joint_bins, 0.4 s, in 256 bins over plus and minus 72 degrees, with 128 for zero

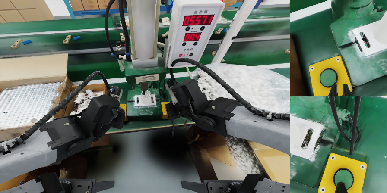R joints 39 85 49 -16 11 14, 312 -95 91, 59 23 -77, 37 -93 0, 0. L joints -43 72 37 -11 -21 -18, 282 126 104, 72 -18 -68, -27 -96 -4, 9. Camera 47 11 545, 57 1 -82, 1 -100 -1

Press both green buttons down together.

127 130 125 134 127 126 0 142 141 134 128 140 138 0
